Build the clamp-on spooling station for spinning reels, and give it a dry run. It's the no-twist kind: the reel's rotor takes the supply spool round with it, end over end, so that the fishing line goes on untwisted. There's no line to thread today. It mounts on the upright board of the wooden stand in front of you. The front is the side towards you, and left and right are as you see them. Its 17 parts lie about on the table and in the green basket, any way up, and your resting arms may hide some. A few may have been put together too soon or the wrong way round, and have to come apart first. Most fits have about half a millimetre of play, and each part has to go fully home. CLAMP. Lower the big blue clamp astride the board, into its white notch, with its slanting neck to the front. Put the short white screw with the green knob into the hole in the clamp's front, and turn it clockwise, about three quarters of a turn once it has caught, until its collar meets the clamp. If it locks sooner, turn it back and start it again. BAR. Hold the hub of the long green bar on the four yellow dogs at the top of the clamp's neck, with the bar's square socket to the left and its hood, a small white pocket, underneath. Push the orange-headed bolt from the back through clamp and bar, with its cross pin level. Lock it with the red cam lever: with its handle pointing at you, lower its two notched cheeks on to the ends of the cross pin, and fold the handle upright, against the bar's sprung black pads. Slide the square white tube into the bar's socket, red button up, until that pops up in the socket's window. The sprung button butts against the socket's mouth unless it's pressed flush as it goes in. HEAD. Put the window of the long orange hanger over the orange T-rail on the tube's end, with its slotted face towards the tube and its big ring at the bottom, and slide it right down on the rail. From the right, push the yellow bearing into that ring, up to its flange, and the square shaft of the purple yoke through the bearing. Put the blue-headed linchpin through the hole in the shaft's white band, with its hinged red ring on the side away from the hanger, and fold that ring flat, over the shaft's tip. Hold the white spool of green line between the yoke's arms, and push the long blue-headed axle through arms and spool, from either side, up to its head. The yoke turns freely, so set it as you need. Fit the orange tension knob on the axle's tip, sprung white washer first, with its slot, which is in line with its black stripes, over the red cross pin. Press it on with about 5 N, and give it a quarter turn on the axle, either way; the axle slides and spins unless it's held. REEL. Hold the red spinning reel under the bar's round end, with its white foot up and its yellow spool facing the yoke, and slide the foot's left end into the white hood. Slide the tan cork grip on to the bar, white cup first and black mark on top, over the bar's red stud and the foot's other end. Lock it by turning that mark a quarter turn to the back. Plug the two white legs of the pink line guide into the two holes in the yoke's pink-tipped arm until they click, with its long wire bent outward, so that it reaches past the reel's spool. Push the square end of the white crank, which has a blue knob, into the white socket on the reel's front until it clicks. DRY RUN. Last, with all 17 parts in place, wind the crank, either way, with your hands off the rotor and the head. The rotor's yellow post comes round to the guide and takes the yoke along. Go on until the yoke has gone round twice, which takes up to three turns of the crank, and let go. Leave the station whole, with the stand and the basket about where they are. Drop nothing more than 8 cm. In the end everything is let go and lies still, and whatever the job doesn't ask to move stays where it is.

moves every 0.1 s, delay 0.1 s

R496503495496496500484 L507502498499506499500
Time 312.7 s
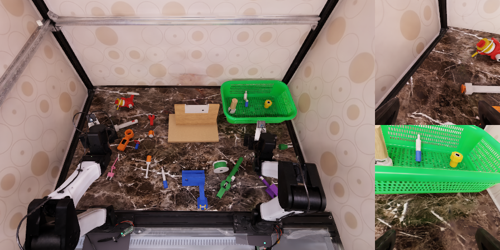C558 R584712374523544587597480485091 L394692365452544576587513547091

R492506490491493500484 L515504495497513498500
R489507486487490500491 L521505493496518498500
R488506484486488499500 L524504492495521498500
R486501483486487499500 L526500491497524498500
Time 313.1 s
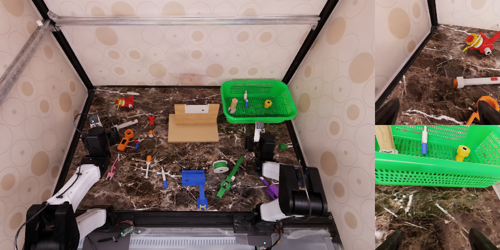C558 R581714371516552584598479494075 L399693364465547581593510535091

R484495483487485498500 L529497489498526497500
R483488483488484498500 L532492487499528497500
R482485482489483498500 L533489487500529497500
R482487479487483499500 L534488487501530497500
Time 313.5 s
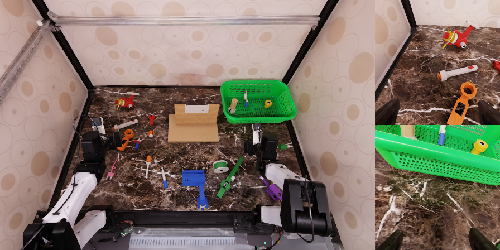C558 R577712366507560580597478508075 L405690361483547587599507515091

R481489477486483499500 L534487487501530497500
R481489476486482499500 L535483488502530497500
R481488475486481499500 L535477489504530498500
R480487473485481499500 L534473489505530498500
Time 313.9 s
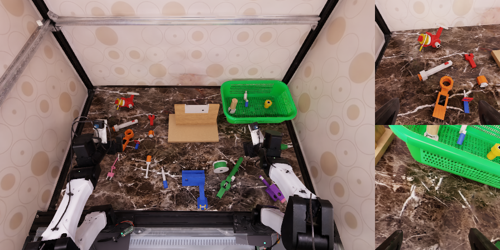C558 R572707361494569572594479527075 L415687357511546588599502486091

R479485472485480499500 L533471488506530498500
R477484470485479499500 L532475486505530497500
R474484468484477499500 L532479485504530497500
R474484466483477500500 L530479487505528497500
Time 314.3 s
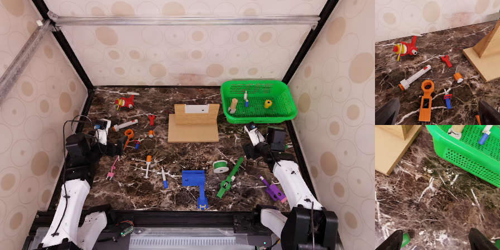C558 R568703356485577563588482543075 L422681355532543584593500464091

R473484465482476500500 L527478489505526497500
R473484464482476500500 L525479490505524497500
R474484463481475500500 L524480491505523498500
R475484463481476500500 L519484492504517498500
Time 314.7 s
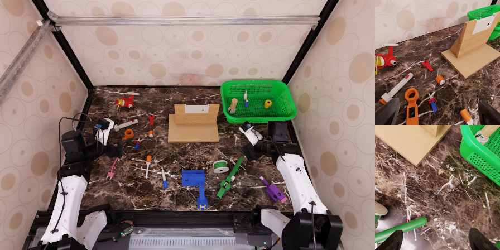C558 R561696350475584548577488562075 L429677352552539576583498444091

R475482464481476500500 L512488494503512499500
R473483467482477500500 L507491496503507500500
R472484470483477500500 L504491498503505500500
R470491472483478500500 L503491499503503500500
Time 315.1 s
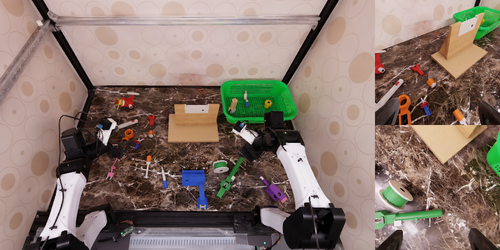C558 R555690344468590530562496578075 L432676351560538571577497436091

R469495473484478501500 L502491499503503500500
R464503473483479501500 L501493500
R462508474484479501500 L500495500
R460513474484479501500
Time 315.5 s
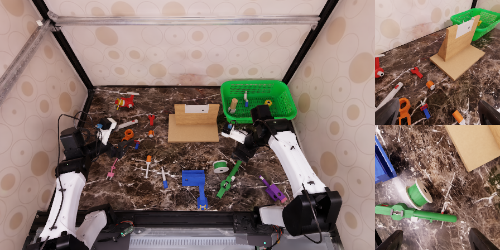C558 R545690340465593511544506590075 L432674351562536570575499434091

R461515474484480500500
R469512477486484501500
R470512478487485501500
R469513478486485500500
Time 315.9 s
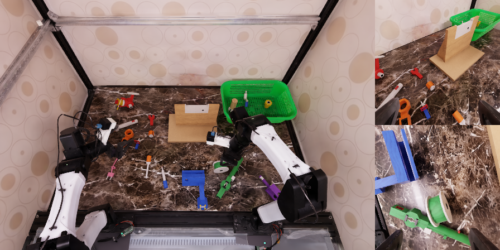C558 R532697335466593491524519595075 L432674351562536570575499434091

R471511479487486500500
R472511480487486500500
R477508482488488500500
R478507483488489500500
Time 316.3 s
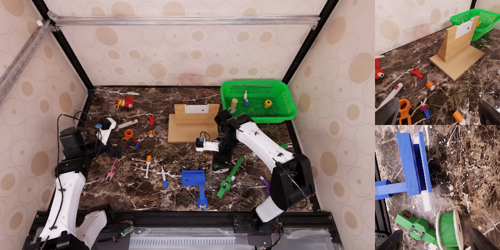C558 R524702332469593478513527596075 L432674351562536570575499434091

R482504483489491500500
R487503484490493499500
R490502485491494499500
R492501486491494499500
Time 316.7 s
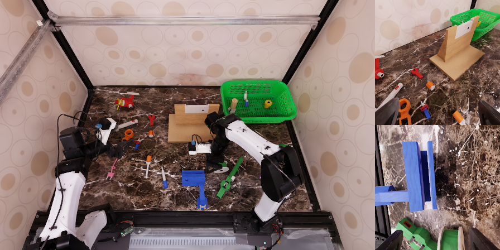C558 R518706330472591471505532595075 L432674351562536570575499434091

R493501485491495499500
R494500486492495499500
R494500486492495499500
R494500486492495499500
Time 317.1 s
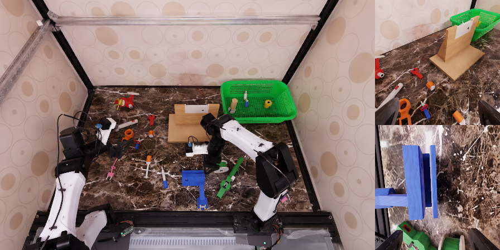C558 R515709330474591467502534594075 L432674351562536570575499434091

R495499487492496499500
R497497487492497499500
R499495488493497500500
R500494488494498500500
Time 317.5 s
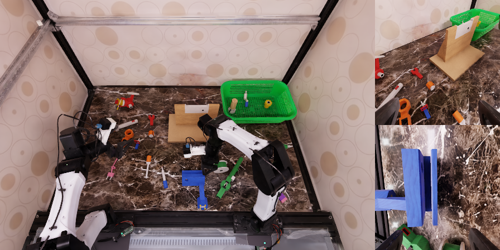C558 R514710329475590465500536593075 L432674351562536570575499434091

R501494487493498500500
R501494487493498499500
R501495489494498499500
R501497491496499499500
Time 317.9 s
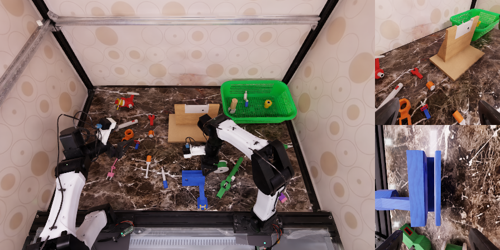C558 R513709328475589463499538593075 L432674351562536570575499434091

R502498493497499499500
R502499496
R501500498
hold
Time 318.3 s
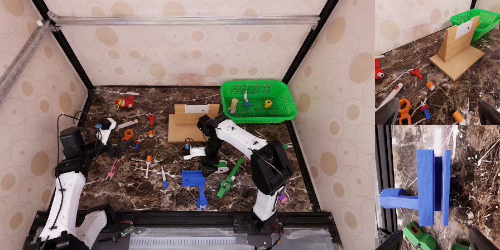C558 R514709326476588460498541591075 L432674351562536570575499434091

hold
hold
R495510500502502501500
R490517499503504502500
R490518499503505502500
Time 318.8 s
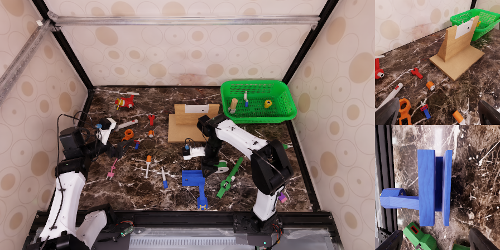C558 R513709326476588460498541591075 L432674351562536570575499434091

R491517498503505501500
R492513499503504501500
R493512496502503501500
R495511496502503501500
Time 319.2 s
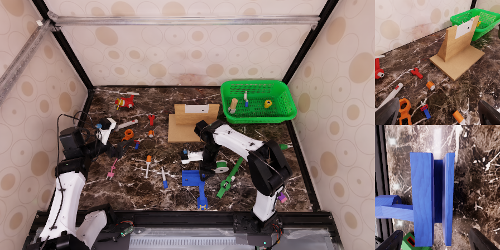C558 R511715323476588460499541591075 L432674351562536570575499434091

R496510497501503501500
R497509498
R497507499
R497507498501501500500
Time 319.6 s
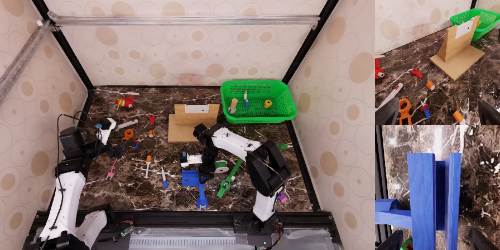C558 R511718321476588460499541591075 L432674351562536570575499434091

R496507498
R496506499
R498506501
R500506501
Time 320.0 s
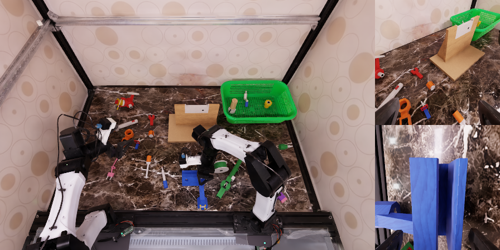C558 R510718320476588460498541591075 L432674351562536570575499434091

R500506501
R501505501
R501505501
R501504501
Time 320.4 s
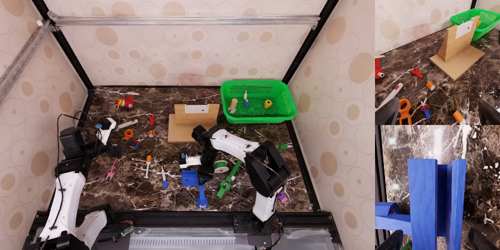C558 R510719320476588460499541591075 L432674351562536570575499434091

R500503501
hold
hold
hold
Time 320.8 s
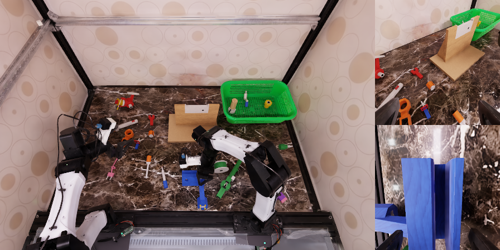C558 R510719321475589461500541591075 L432674351562536570575499434091

hold
R501500500500499500460
R501500500500499500460
R501500500500500500460
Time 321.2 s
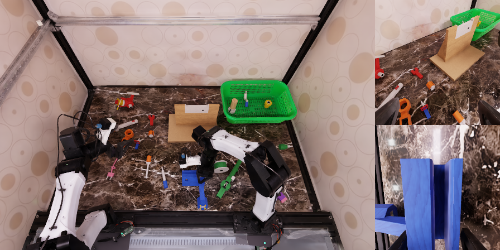C558 R510719321475588461500541591049 L432674351562536570575499434091

R501500501500500500460
R501500500500499500460
R501500500500499500460
hold
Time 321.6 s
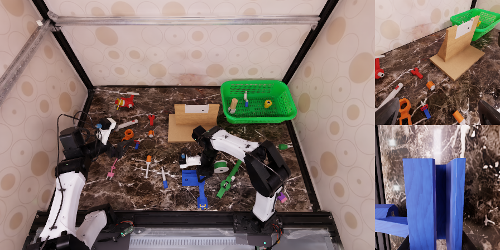C558 R510719320475588460500541591041 L432674351562536570575499434091

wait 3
R502491501
R503482501
R503477502
R503473503 L500499500
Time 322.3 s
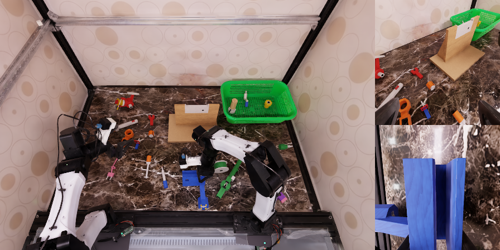C558 R510719320476588460499541591041 L432674351562536570575499434091

R501472504500501503490
R499470504500501504490 L500499500500500499500
R497468507500503507490 L493500505497493497500
R494466509501504509490 L486500511495487495500
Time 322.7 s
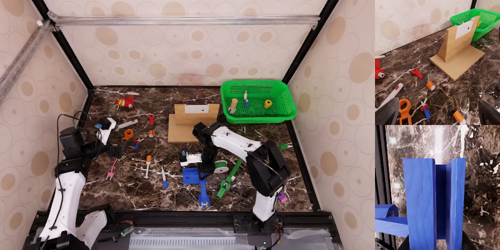C558 R511715322477588459499542591041 L432674351562536570575499434091

R493467510500505511490 L499504508491482492489
R491467509500505513490 L515508502489480489489
R489467510500506515490 L528509496488480487494
R488467511500506516490 L527509496488478486500
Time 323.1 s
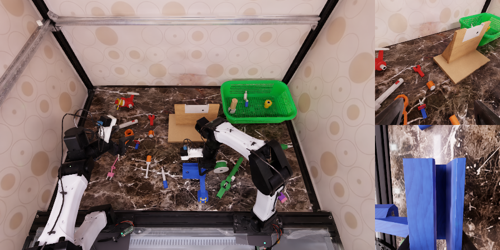C558 R510711326470587460501542591041 L435674352555538574582489444081

R484465517501507519490 L520508500487475486500
R481463522503508522490 L518508502487474486500
R480461528502511525490 L518504503488474485500
R479461532501513527490 L519498504489474484500
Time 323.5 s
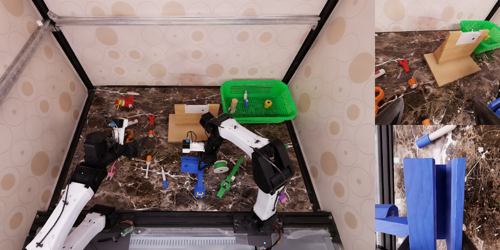C558 R509707331458582462503543590041 L447675349549541577587473459081

R478458537501514529490 L521499503488475485500
R477457540501516530490 L522499501488475485500
R480460538500515529490 L522502499487475486500
R482463536499515528490 L521507497486476486500
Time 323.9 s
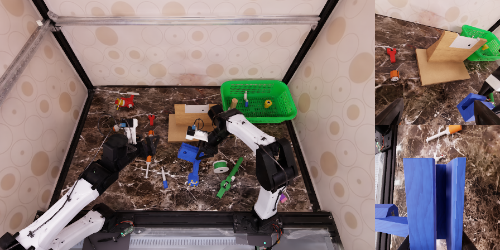C558 R506701341437572470506543590041 L459675348543545578587457477081

R484468530497513526490 L521505497486476487500
R484472523495512524490 L522504497487476487500
R486478513495508519490 L523505496487476488500
R489482507496504514490 L522507495486477488500
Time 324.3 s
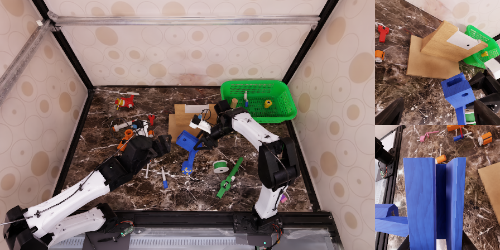C558 R504696349422559479511546588041 L471676346536552577583444499081

R491482505499502511490 L520506496488479490500
R493483504499501509490 L517504497491483492500
R494484504500501508490 L514503497493486495500
R494485503500501508490 L507504497495490497500
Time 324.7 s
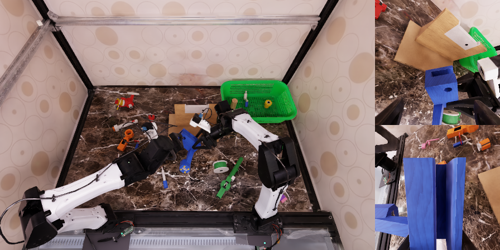C558 R502695350419555479510548587041 L481676345531558576575436518081

R495486503500501507490 L505504498496491498500
R496488502500501505490 L504505498496493499500
R498491501501500503490 L506504499497494500500
R499494500 L505504498497495500500
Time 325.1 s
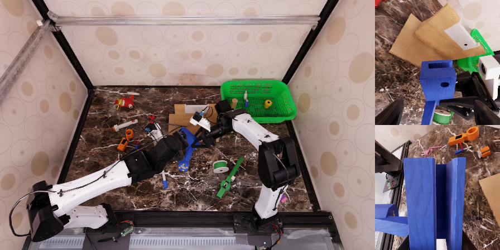C558 R501693350416550479509550586041 L485676345529559575570434526081

R500495500 L504504498497495501500
R500496501 L503504498497496501500
R500496501 L504505498498496501500
R500496501 L502506498498496502500
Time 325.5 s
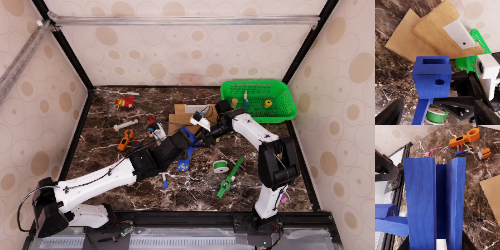C558 R501693350416549479508550586041 L488675345529561574567432530081

R500496501 L500506498499497503500
R500496500 L497505498499498503500
R500497500 L495504498500498504500
R501498500 L495504498500498504500
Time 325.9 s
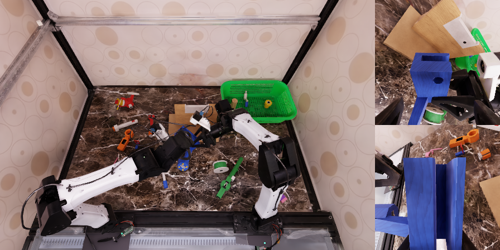C558 R501692350415549479508550586041 L489676345528562574566432532081

L496504498500498504500
L497503499500499503500
L498502499
L498501500
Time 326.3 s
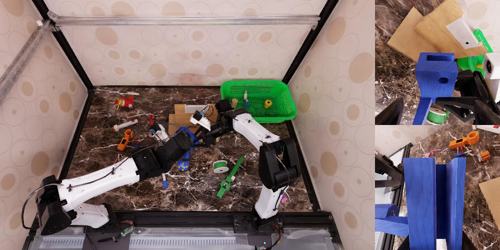C558 R501692351415549480508549587041 L489677344526562574567434533081

hold
hold
hold
hold
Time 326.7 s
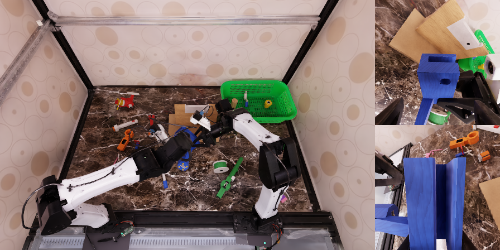C558 R501692351415549480508549587041 L488677344525563574568434533081

L502505507502500499500
L503510513503501498500
L503510513503501499500
L502515513
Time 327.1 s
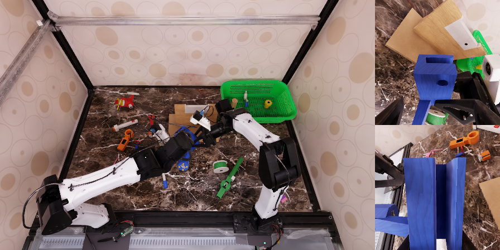C558 R501692350415549480508549587041 L489677346526561575567433532081

L503515511
L502514508
L501514507
L502512507499502500500
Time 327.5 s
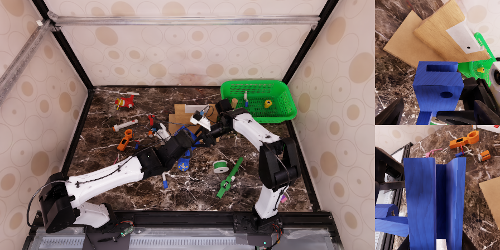C558 R501692350415549480508549587041 L489680349525560576567433531081

L501513507
L501513506498502501500
L502510505
L504507506
